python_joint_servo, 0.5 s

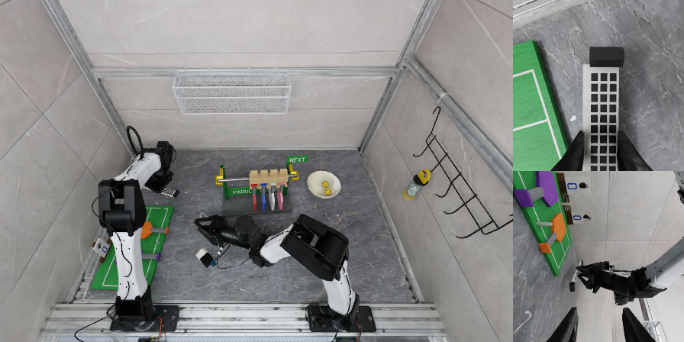R joints 56 114 46 65 -16 -91, 248 148 151, 31 95 -4, 1 4 100, 43. L joints 0 129 106 -60 -23 -69, 467 375 62, 12 40 -91, 94 -34 -3, 30. Camera -128 -44 890, 64 0 -77, 0 -100 0
right.servo_j([0.983, 1.983, 0.798, 1.143, -0.284, -1.584])
right.gripper.move(0.043)
left.servo_j([0.004, 2.256, 1.855, -1.049, -0.406, -1.196])
left.gripper.move(0.030)

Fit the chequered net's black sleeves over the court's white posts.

right.gripper.move(0.044)
left.servo_j([-0.154, 1.781, 1.442, -1.167, -0.402, -1.402])
left.gripper.move(0.000)
